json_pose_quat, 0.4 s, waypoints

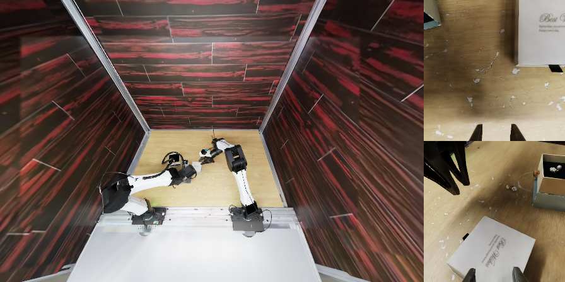R 340 -4 72, -40 83 -39, 90 44 -1, 33. L 227 101 62, 46 3 -89, -7 -100 -7, 25. Camera -110 -93 893, 63 1 -78, 0 -100 -1
{"right": {"position": [0.340, -0.004, 0.072], "rotation": [0.469, -0.446, -0.705, -0.289], "gripper": 0.033}, "left": {"position": [0.227, 0.101, 0.062], "rotation": [0.025, -0.971, 0.042, -0.235], "gripper": 0.025}}

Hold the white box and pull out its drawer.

{"right": {"position": [0.339, -0.004, 0.073], "rotation": [0.468, -0.447, -0.704, -0.291], "gripper": 0.032}, "left": {"position": [0.239, 0.062, 0.072], "rotation": [-0.009, -0.930, 0.028, -0.367], "gripper": 0.026}}
